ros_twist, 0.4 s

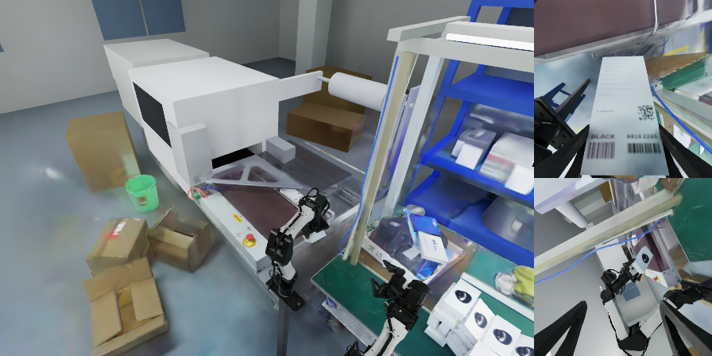R 210 -75 296, 46 88 -16, -43 6 -90, 94. L 242 276 207, 30 4 -95, 90 -33 27, 81. Camera -572 -286 1244, 53 61 -59, 75 -66 0

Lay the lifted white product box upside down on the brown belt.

right_twist: {linear: {x: -0.001, y: 0.000, z: 0.001}, angular: {x: 0.00, y: 0.00, z: 0.00}}
right_gripper: {position: 0.094}
left_twist: {linear: {x: 0.118, y: 0.081, z: -0.032}, angular: {x: 0.42, y: 0.08, z: 0.19}}
left_gripper: {position: 0.058}
